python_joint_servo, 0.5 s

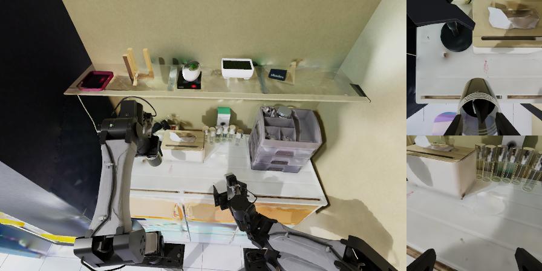R joints 53 57 12 24 31 9, 243 -35 77, 89 33 -33, 35 -93 2, 88. L joints 8 77 96 -83 4 6, 281 253 243, 43 1 -90, 2 -100 0, 38. Camera -96 41 774, 66 3 -75, 5 -100 1
right.servo_j([0.921, 0.995, 0.203, 0.422, 0.540, 0.166])
right.gripper.move(0.088)
left.servo_j([0.141, 1.350, 1.679, -1.448, 0.063, 0.108])
left.gripper.move(0.038)

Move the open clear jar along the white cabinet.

right.servo_j([0.921, 1.012, 0.223, 0.436, 0.549, 0.167])
left.servo_j([0.198, 1.370, 1.741, -1.498, 0.124, 0.190])
left.gripper.move(0.078)
